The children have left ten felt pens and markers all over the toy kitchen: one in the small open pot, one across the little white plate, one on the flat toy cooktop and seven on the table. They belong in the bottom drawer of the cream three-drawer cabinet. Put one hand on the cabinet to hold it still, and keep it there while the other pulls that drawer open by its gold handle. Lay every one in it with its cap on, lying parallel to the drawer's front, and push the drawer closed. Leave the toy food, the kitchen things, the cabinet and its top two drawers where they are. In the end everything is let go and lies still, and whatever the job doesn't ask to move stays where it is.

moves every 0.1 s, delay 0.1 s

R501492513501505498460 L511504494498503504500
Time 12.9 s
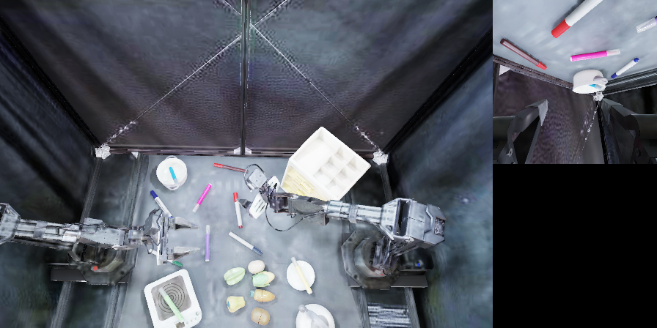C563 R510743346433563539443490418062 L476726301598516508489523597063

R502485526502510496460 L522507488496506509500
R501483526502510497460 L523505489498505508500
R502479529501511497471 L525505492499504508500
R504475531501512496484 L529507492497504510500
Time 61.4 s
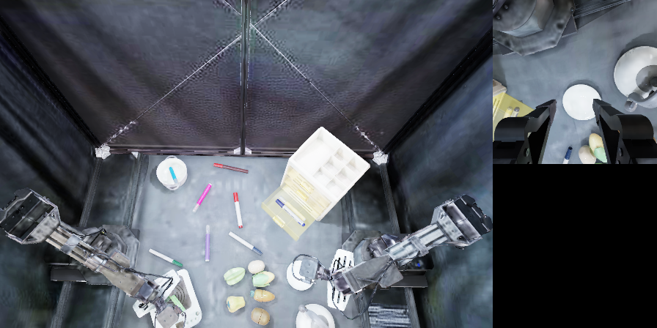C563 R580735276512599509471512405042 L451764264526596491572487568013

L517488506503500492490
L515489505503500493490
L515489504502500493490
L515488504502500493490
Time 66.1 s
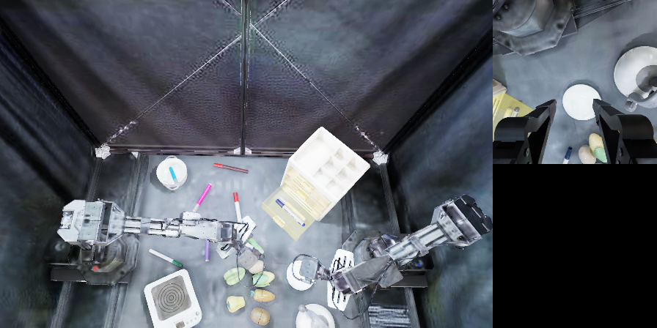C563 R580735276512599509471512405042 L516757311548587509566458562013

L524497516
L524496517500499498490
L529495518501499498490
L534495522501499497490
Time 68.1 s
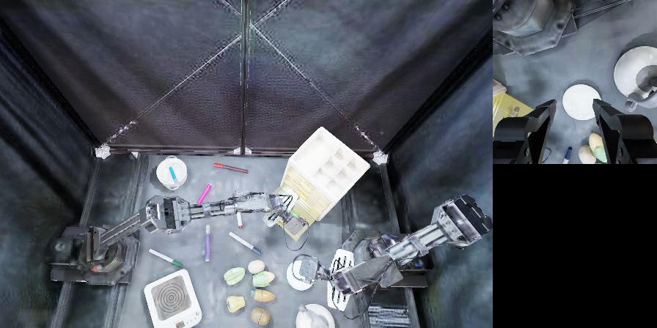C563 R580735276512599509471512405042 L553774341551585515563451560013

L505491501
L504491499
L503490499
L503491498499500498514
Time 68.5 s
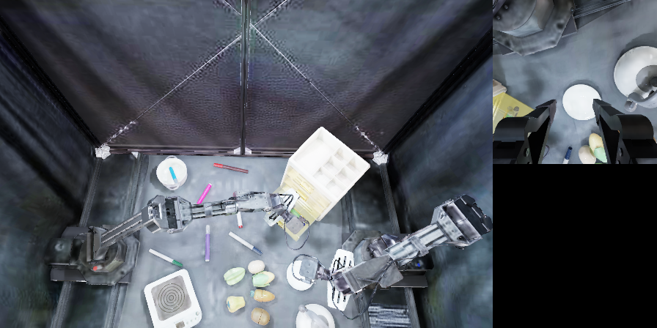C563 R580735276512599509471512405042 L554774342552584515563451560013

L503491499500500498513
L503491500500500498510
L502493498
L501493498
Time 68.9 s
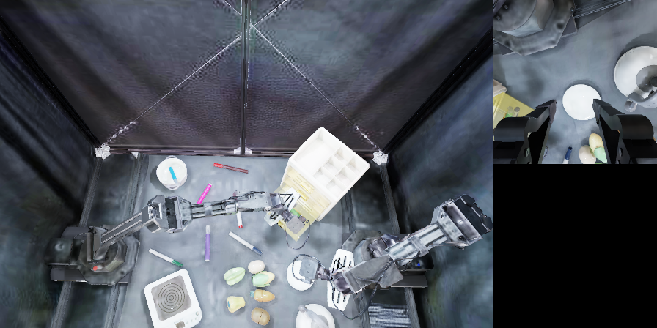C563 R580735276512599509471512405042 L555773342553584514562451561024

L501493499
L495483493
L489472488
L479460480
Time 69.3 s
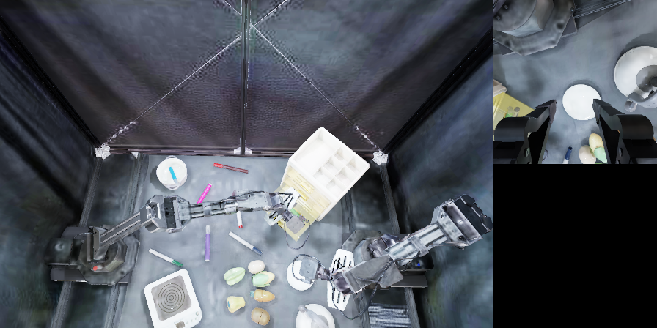C563 R580735276512599509471512405042 L553768341553583515561450561024

L472456472499500501500
L465468472497498503518
L461484475495497504518
L458496480494496505510
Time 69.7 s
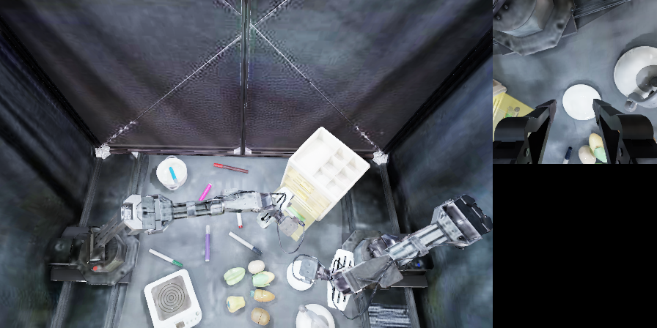C563 R580735276512599509471512405042 L545755334553584514560451563036

L470502487495497504500
L470504487495497504500
L465507486494497505500
L459507485493496505500
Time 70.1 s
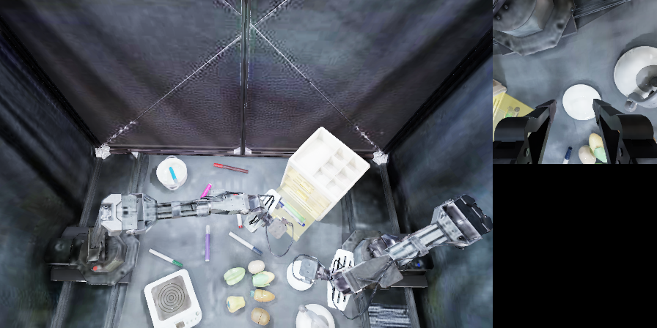C563 R580735276512599509471512405042 L532753329549586510559458569041

L470507489495497504500
L469508489495496504500
L464511487495496505500
L458511485494496506500
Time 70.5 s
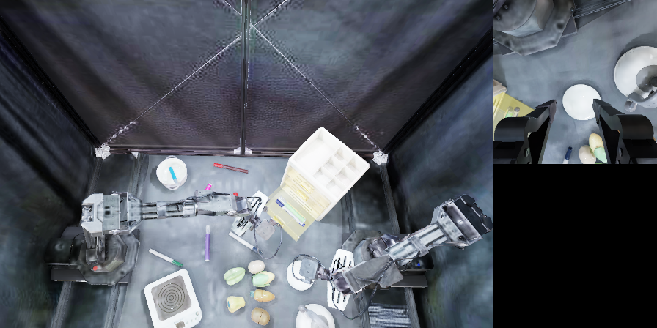C563 R580735276512599509471512405042 L523752326547588508557463573041

L469511489496497505500
L468512489495497505500
L463515487494496506500
L457516486494495506500
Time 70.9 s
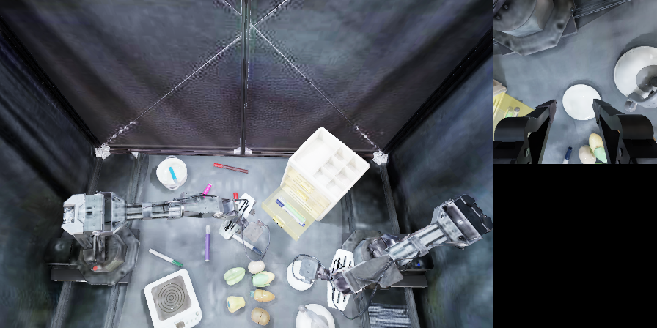C563 R580735276512599509471512405042 L511753322544590505556469577041

L469515489495497505500
L468516489495497506500
L463518487495496507500
L456520486494495508500
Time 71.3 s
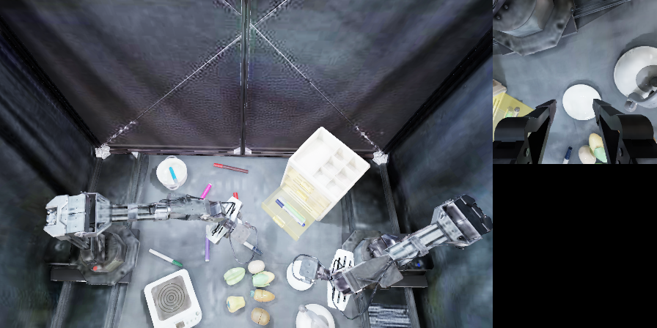C563 R580735276512599509471512405042 L499754318541591501552476582041

L468518489495497506500
L467519490495497507500
L462521489495496507500
L456522487494495508500
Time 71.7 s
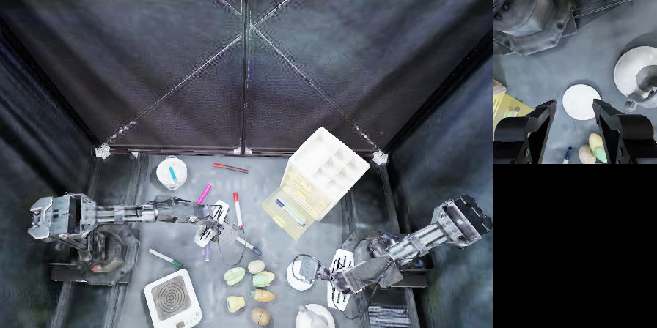C563 R580735276512599509471512405042 L490756315538592498550481584041

L467519491496496507500
L466520491496496507500
L461522489495495508500
L459523488494495508500
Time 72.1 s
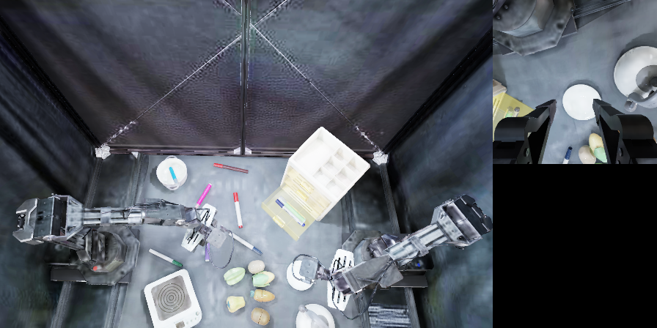C563 R580735276512599509471512405042 L479758311535594495547487588041

L471520492496497507500
L474519494496497507500
L474519494496497507500
L474519494496497507500
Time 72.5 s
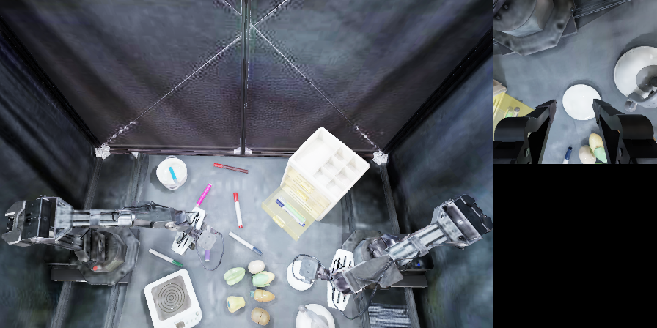C563 R580735276512599509471512405042 L470761308532594492544492590041

L476518495497497507500
L480517496498498507500
L482517497498498507500
L483517497498498507500
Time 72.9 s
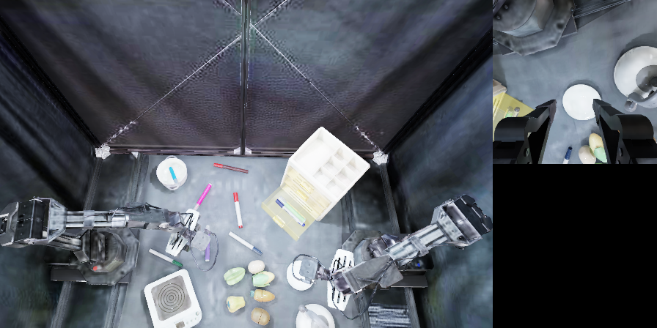C563 R580735276512599509471512405042 L466762307531595491542495591041

L483516496498499506500
L483516496498499506500
L483516496497499507500
L485516497498499506500
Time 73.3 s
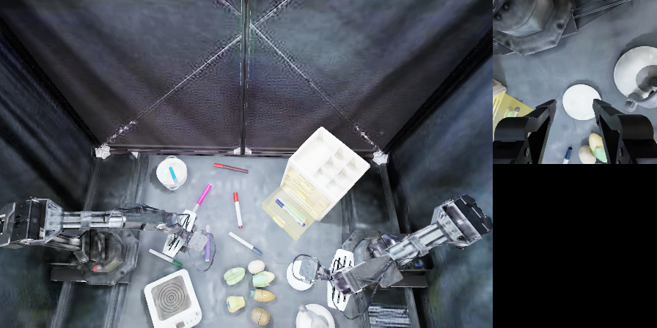C563 R580735276512599509471512405042 L464763306530595491541496591041

L487515498498499506500
L490514499499499506500
L490514499499499506500
L490514499499500505500
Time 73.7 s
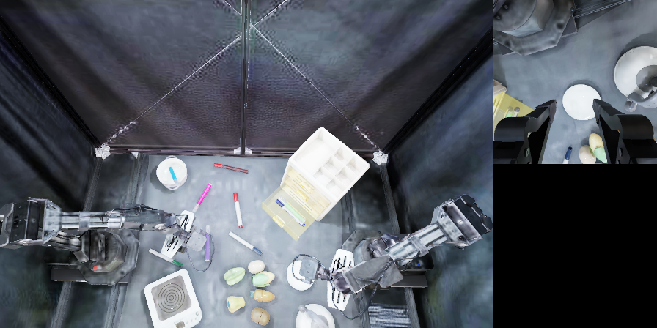C563 R580735276512599509471512405042 L462763306530595490540497592041

L491514499499500506500
L493512499499500505500
L495508500499500503500
L497505500
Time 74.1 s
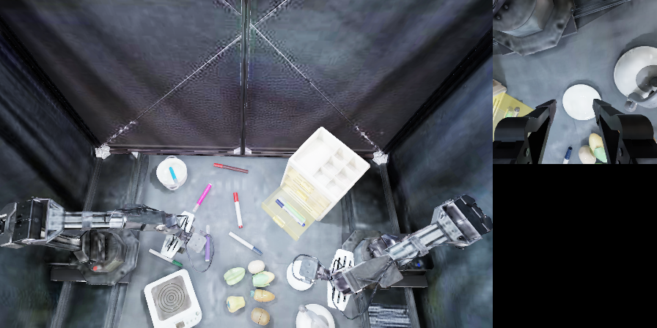C563 R580735276512599509471512405042 L461765305526596489540499592041

L499502500
hold
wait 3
L489503496
L478505492
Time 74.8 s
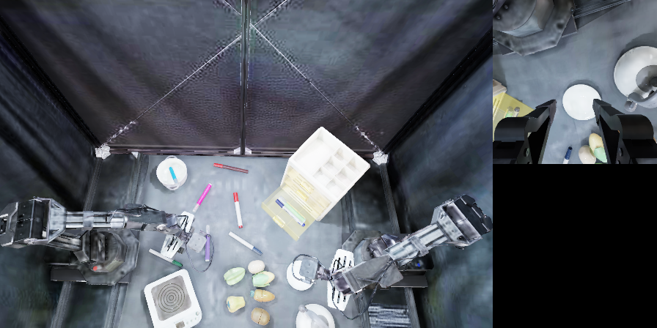C563 R580735276512599509471512405042 L459767305525596489540501592041

L470506489
L465506486
L467507485
L467509485
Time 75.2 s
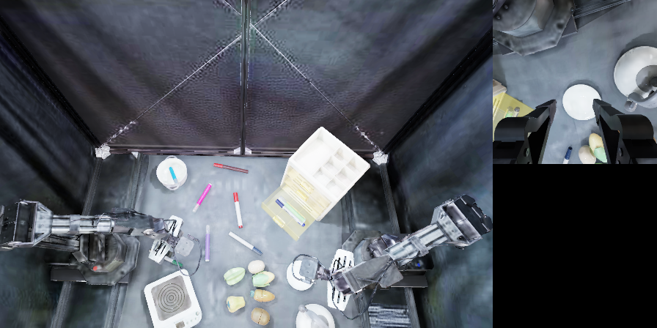C563 R580735276512599509471512405042 L449769302525596489539500592041

L466512485501501500500
L470511487
L482517490
L491523492
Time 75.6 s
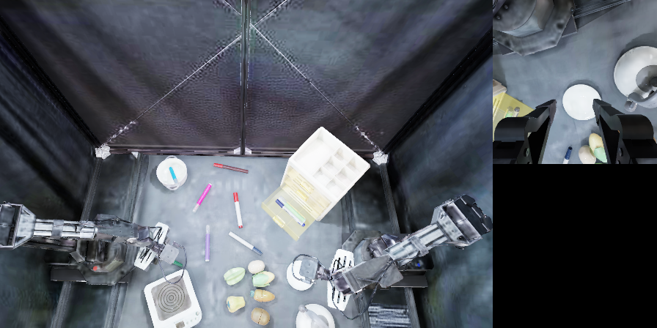C563 R580735276512599509471512405042 L438774297525596489540500592041

L497521494
L500517496
L501512497
L500510498
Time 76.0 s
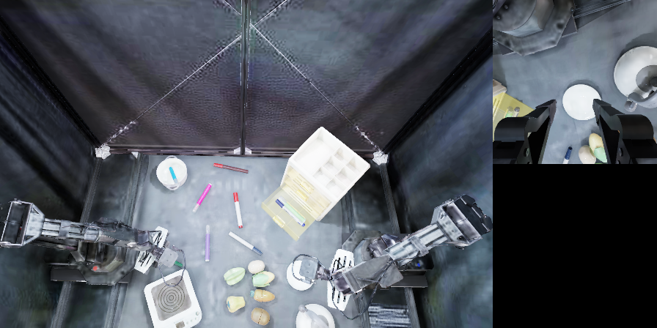C563 R580735276512599509471512405042 L438780296526596490539499592041

L499505497
L498503498
L499502498
L499502498
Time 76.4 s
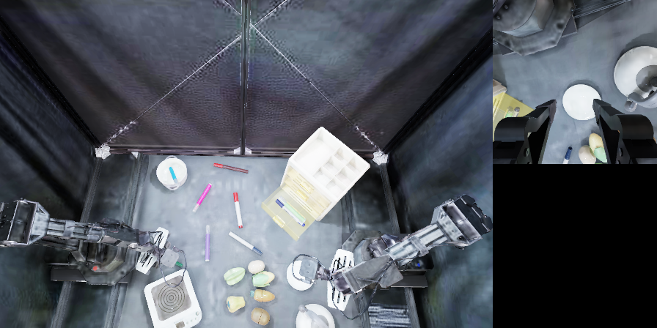C563 R580735276512599509471512405042 L438781296526596490539500592041

L498501498500501501460
L498501498500501501460
L498501499500501501473
L499501499500501501491
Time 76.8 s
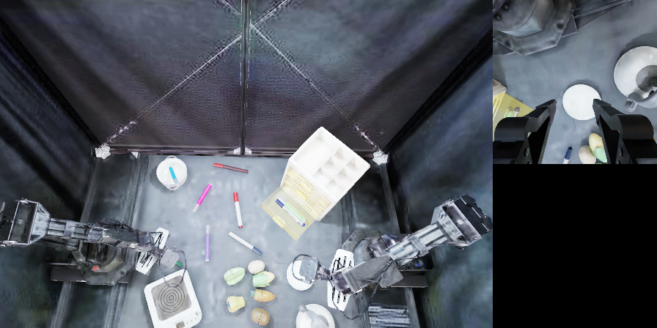C563 R580735276512599509471512405042 L438781295525596490540500592011

L499501499500501501491
L499500499500501500491
L497486501
L495471503
L504465507505506495491
L516465511510510491491
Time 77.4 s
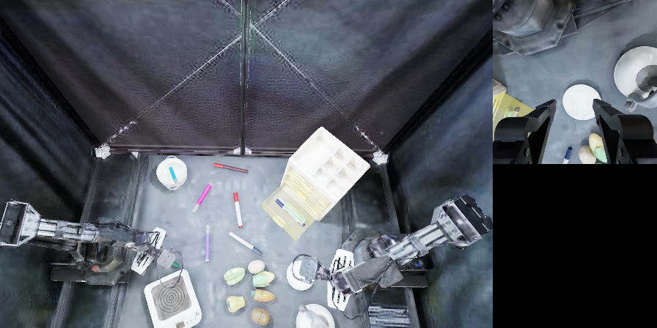C563 R580735276512599509471512405042 L435775295524597490544499590011

L526469512513513489491
L531471511514514488491
L534473511515514488491
L535473511515513489491
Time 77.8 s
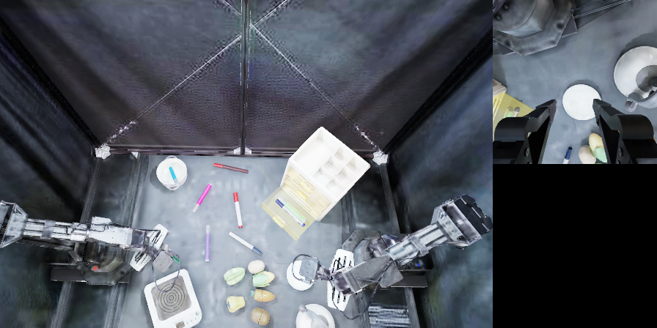C563 R580735276512599509471512405042 L441768299531595499555482581011

L526480507509509492491
L516487503504504495491
L510492502501500496491
L509493501500499497491
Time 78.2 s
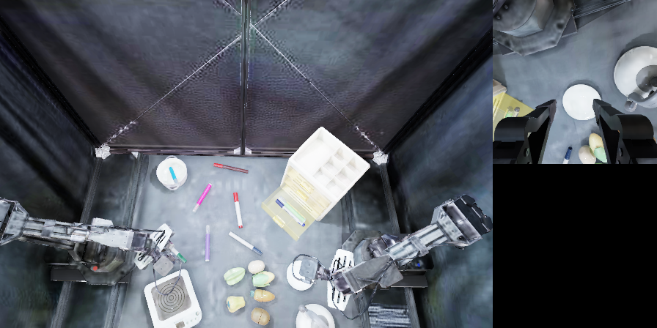C563 R580735276512599509471512405042 L446764301537593506562471573011

L508494501500499497491
L508493500500499497491
L507495500
L504497500
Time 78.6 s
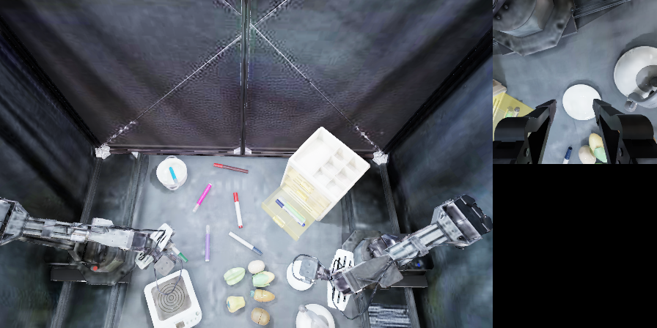C563 R580735276512599509471512405042 L448763302539592506561469573011

L502498500
hold
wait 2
L514499504501501500491
L529498509501501499491
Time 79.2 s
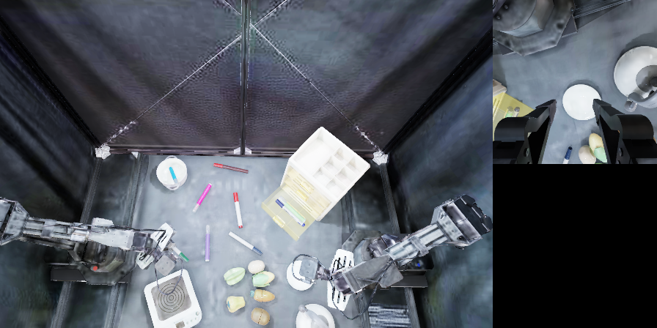C563 R580735276512599509471512405042 L449762302540592506561469573011

L531498510
L533497513501500498491
L535497514
L539497515502500498491
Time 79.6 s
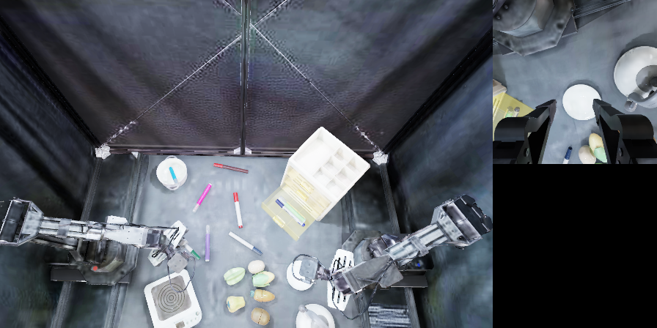C563 R580735276512599509471512405042 L462762305541591507562467571011

L529498512
L529497512501500498491
L533496514501501498491
L539495516501500497491
